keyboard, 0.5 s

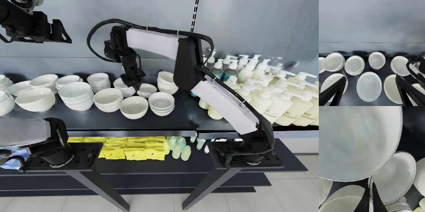R -109 311 478, 6 98 22, 84 -16 52, 3. L -363 90 441, -3 58 82, 100 0 4, 92. Camera 389, 1 66 75, 100 -2 0

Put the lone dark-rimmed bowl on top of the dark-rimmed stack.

R> d1 r12 s1 i1 j1 x3
